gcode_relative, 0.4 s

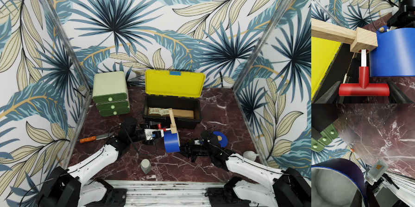R 199 -60 119, 23 85 -47, -69 -20 -69, 5. L 269 40 201, 39 -85 -36, -82 -15 -56, 67. Camera -102 68 904, 61 -2 -79, -1 -100 1

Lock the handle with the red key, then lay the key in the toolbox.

T1 G91 G1 X0.3 Y-0.5 Z-0.4 A0.0 B0.0 C0.0 S0.0
T2 G91 G1 X-1.4 Y0.0 Z-1.8 A-1.1 B-14.7 C4.5 S27.1
